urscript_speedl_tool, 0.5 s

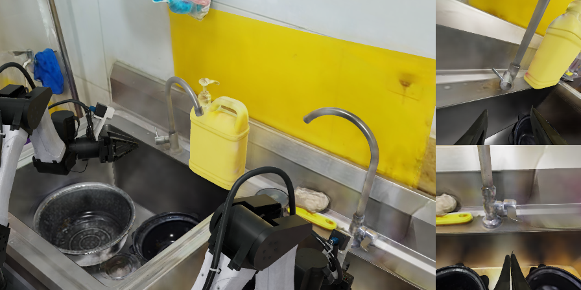R 258 848 819, 65 23 73, 74 1 -67, 0. L -227 831 1244, 96 7 28, 29 -32 -90, 49. Camera 874, 0 56 83, 100 0 0

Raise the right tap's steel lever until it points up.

speedl(in_tool([-0.015, 0.009, 0.005, 0.00, 0.00, 0.00]), a=5) # right
rq_move(255) # right
speedl(in_tool([-0.007, -0.006, 0.006, -0.04, -0.01, -0.02]), a=5) # left
rq_move(115) # left
